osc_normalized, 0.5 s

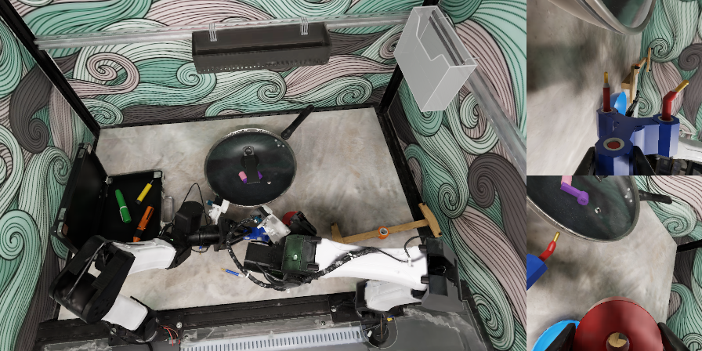R 191 -113 209, 80 -15 -59, 35 -68 65, 60. L 220 12 94, 11 -92 -38, 4 -37 93, 26. Camera -116 -31 968, 52 -2 -86, -9 -100 -3

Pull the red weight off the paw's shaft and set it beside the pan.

[0.249, -0.239, -0.077, 0.151, 0.311, -0.050, 0.61, 0.015, -0.011, 0.030, -0.065, -0.043, 0.020, 1.00]
